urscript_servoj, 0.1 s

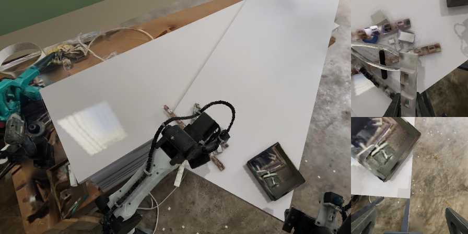R joints -13 77 98 -83 -7 -11, 281 -277 320, 48 1 -87, -1 -100 -2, 94. L joints -22 104 127 -90 3 20, 349 76 316, 34 -20 -92, -67 -74 -9, 20. Camera 97 52 970, 46 21 -86, 42 -91 0
servoj([-0.2329, 1.3495, 1.7164, -1.4436, -0.1244, -0.1933]) # right
rq_move(0) # right
servoj([-0.3920, 1.8179, 2.2122, -1.5640, 0.0568, 0.3532]) # left
rq_move(201) # left

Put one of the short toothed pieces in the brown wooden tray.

servoj([-0.3882, 1.8660, 2.2624, -1.5977, 0.0788, 0.3652]) # left
rq_move(235) # left
